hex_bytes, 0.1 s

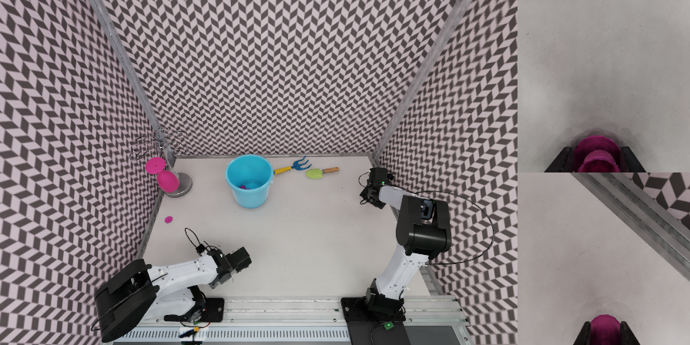R 514 835 529, 42 82 40, 69 -1 -72, 22. L -184 870 234, -30 90 31, 70 -2 71, 35. Camera 887, -2 77 64, 100 2 0

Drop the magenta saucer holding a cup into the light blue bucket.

80A7FD7FA800800800D4780E8157E0800800800B2A
